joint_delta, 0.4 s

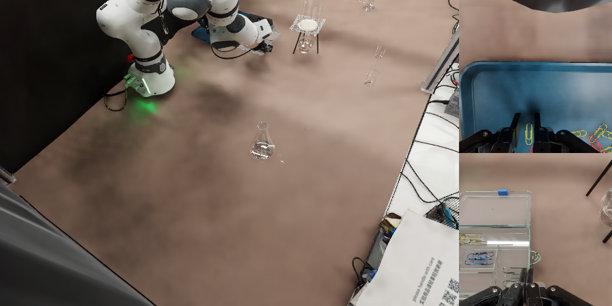R joints -12 49 47 -151 -12 205 -62, 287 -106 23, 0 65 -76, 100 1 0, 3. L joints -117 39 23 -111 -23 144 104, -41 -86 18, 1 1 -100, 7 100 1, 20. Camera 845 -1142 900, -36 44 -82, 83 55 -7

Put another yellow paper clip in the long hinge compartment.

R500500500500500499503497 L502506498502496505504501
